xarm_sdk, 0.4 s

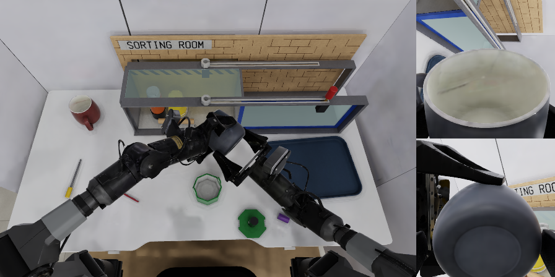R 280 -61 284, 68 72 16, 73 -63 -28, 99. L 304 -35 290, 50 -75 -44, 21 -39 90, 92. Camera 2 2 868, 45 -1 -89, 0 -100 1
right.set_servo_cartesian([280.2, -60.9, 283.8, -59.7, -71.4, -72.3])
right.set_gripper_position(844)
left.set_servo_cartesian([303.9, -35.0, 290.0, 116.4, -2.1, 32.7])
left.set_gripper_position(786)

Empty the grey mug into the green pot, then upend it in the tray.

right.set_servo_cartesian([281.9, -61.5, 284.6, -60.3, -71.2, -72.1])
right.set_gripper_position(846)
left.set_servo_cartesian([303.9, -35.0, 289.9, 116.4, -2.0, 32.8])
left.set_gripper_position(698)
